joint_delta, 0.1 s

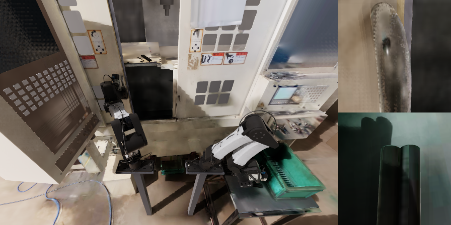R joints -102 118 11 52 -4 -4, -46 -464 49, -6 -58 -81, -99 12 -1, 23. L joints 31 58 44 8 35 4, 344 296 465, 99 -6 -9, -6 -100 0, 12. Camera -408 -1 869, 78 1 -62, 1 -100 0

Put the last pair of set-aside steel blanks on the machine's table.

R482315500333478470477 L523508508497452493488
